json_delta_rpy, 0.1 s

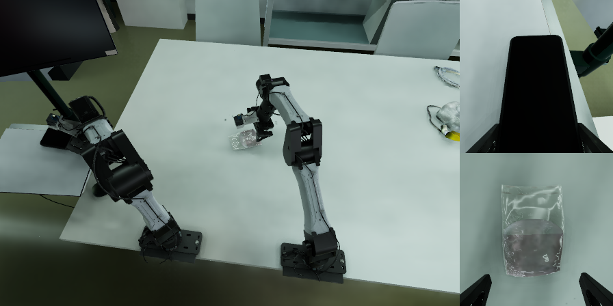R 463 -9 60, -1 27 -96, 91 40 10, 94. L 257 600 166, 13 77 -63, 99 -6 13, 78. Camera -196 4 858, 55 8 -83, 13 -99 -1

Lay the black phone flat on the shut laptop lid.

{"right": {"grip": 1.00}, "left": {"rotation": {"roll": 0.3, "pitch": -0.1, "yaw": 0.0}, "grip": 0.39}}
